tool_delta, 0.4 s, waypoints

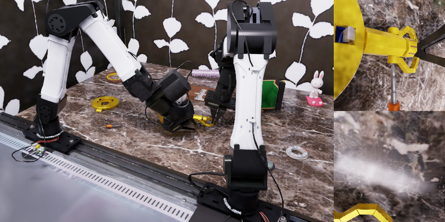R 154 503 853, -21 98 5, 94 22 -27, 5. L 80 494 802, 64 69 34, 77 -60 -21, 9. Camera 527, -1 48 88, 100 1 0

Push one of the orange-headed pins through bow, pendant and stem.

R502498498499501499495 L499500500500500500491
